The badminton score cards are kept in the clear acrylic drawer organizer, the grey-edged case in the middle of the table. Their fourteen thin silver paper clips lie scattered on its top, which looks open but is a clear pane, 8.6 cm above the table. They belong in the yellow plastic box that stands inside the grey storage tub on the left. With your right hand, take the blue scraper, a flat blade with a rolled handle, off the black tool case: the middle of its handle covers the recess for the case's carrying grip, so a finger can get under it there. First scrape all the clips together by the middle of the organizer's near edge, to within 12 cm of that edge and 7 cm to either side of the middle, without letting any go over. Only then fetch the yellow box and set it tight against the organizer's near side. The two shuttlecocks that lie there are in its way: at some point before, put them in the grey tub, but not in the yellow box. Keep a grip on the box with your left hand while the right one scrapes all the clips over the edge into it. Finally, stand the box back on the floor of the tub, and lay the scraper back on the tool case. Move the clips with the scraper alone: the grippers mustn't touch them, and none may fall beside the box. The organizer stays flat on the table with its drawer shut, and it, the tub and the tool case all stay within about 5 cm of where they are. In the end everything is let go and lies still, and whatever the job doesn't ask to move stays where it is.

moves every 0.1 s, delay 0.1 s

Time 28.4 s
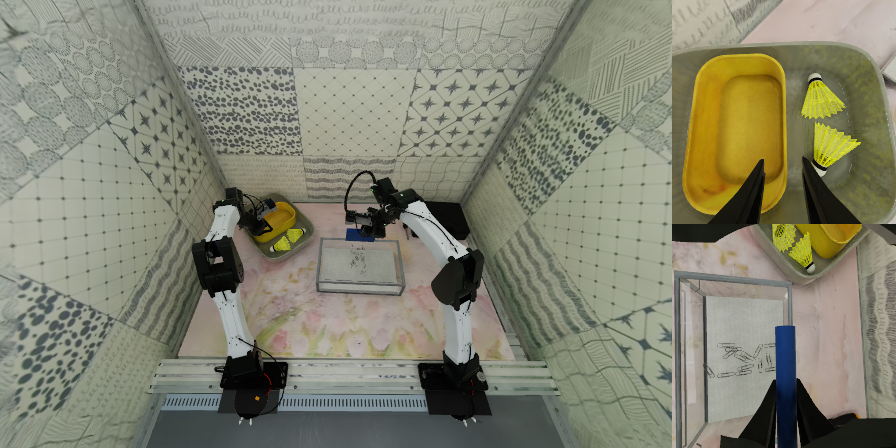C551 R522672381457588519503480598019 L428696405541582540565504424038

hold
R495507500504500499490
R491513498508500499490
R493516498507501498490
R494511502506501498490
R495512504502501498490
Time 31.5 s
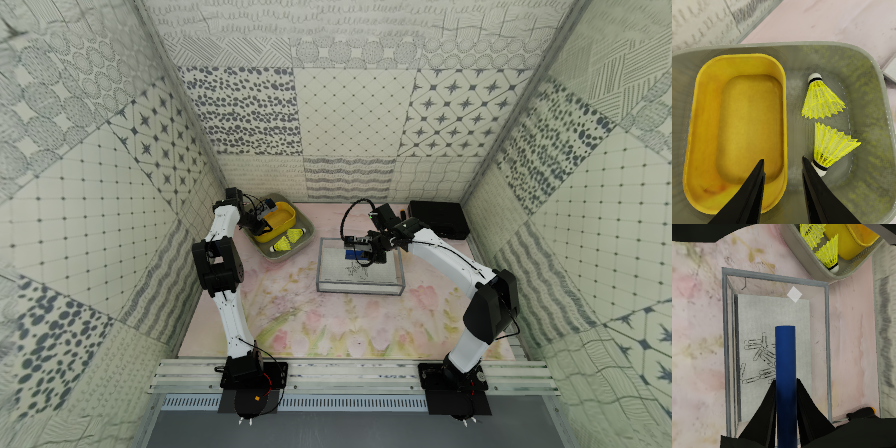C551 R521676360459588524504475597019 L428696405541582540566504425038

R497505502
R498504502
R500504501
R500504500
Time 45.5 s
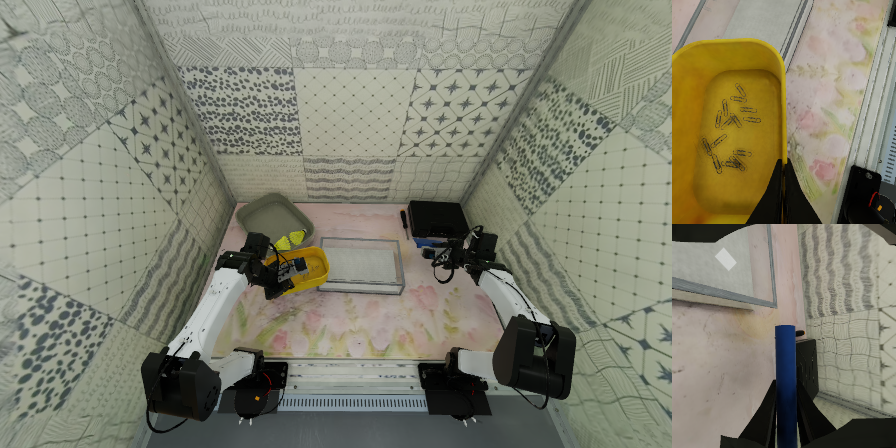C551 R590680372465556575508422562019 L463679332548586517534500406004

R548502557535494495490 L465484558508495495498
R549500556535495494490 L467484562508494495498
R543499555533496494490 L470485568509493496498
R538494556532496493490 L472485571509492496498
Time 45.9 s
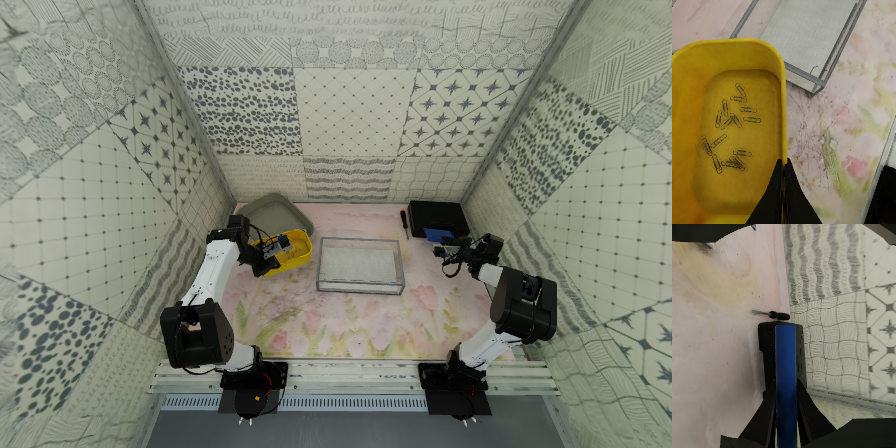C551 R607691389464538585507410543019 L449680352547586522544499410004

R523493550525497494490 L476485573509491497498
R512497543518497496490 L477485575508490497498
R504501534512499497490 L478485576507489497498
R502507530508499499490 L477486576506488497498
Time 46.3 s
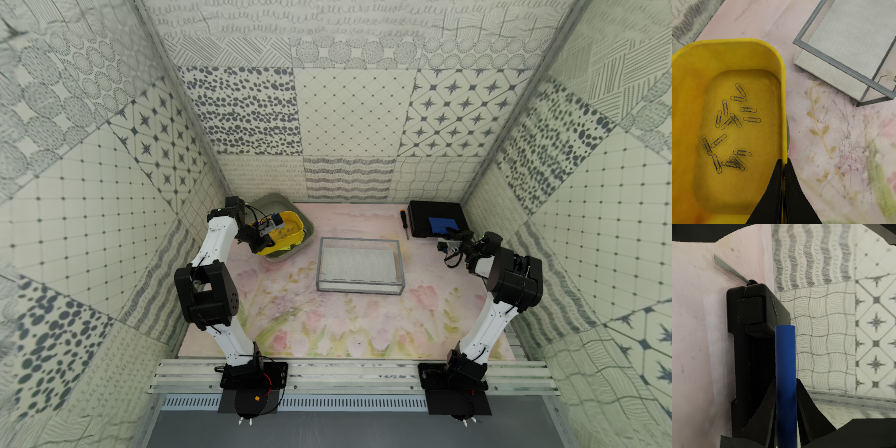C551 R617696406464521591501403523019 L440683380544585530553502415004

R498510522505500500490 L476488574505488498498
R497510517 L475489571504487498498
R497504509 L480500548502490498498
R499499506 L486510526501492498498
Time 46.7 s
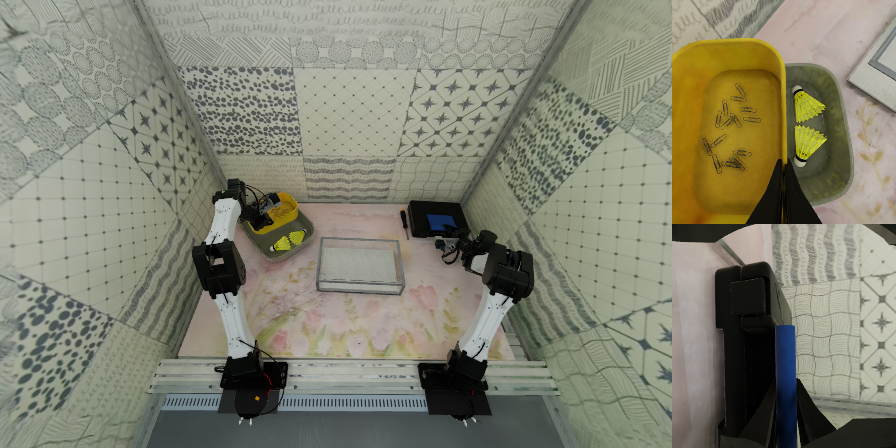C551 R617700411462519591500402520019 L433685407541582538562506421004

R498499503 L492506504499495498498
R498499503 L494494502502497499498
R498499503 L495487502504498500498
R499500503 L495485502504498500498
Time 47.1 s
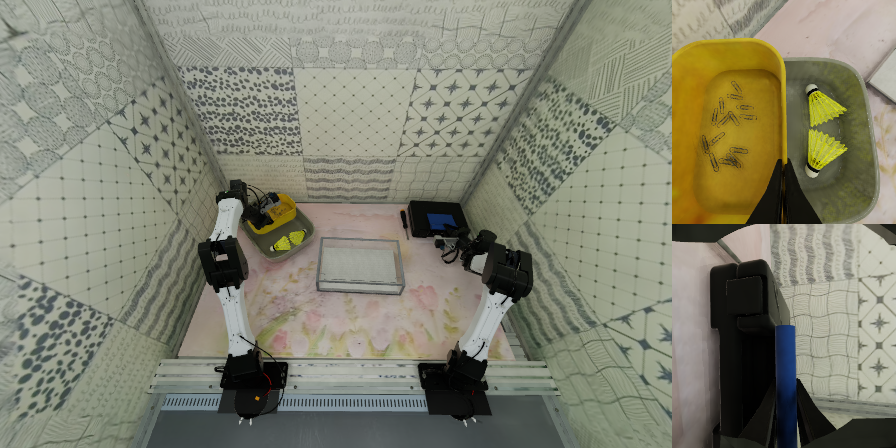C551 R616699411462518591501402519019 L432691407541584536564502423004

R500501502500502500514 L496486501504498500498
R502501501499501500510 L496485500504499500498
R502501500500501500535 L496486500503499500498
R501501500499500500525 L497484500504499500498
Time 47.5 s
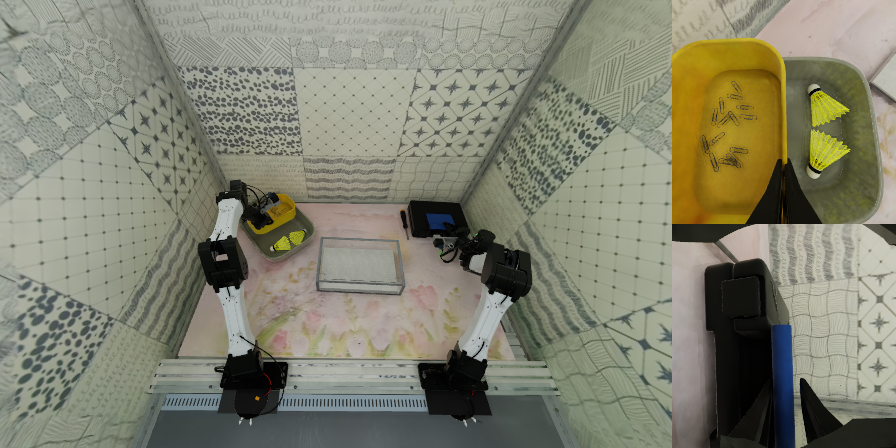C551 R616699412463517591501402519035 L431691408541584537565502424004

R501501499499500500514 L499484500504500500498
R500502499 L501484500504500500498
R500502499 L502486500503501500498
R500502499 L502492500
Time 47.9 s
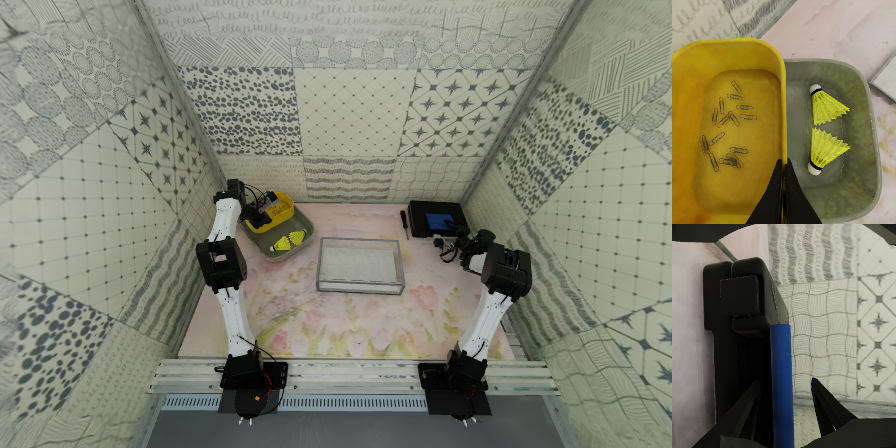C551 R616699412464517592501402519054 L430688408540583539566504425004

R500502499 L502499500
L502502500
L502502500
L502502500
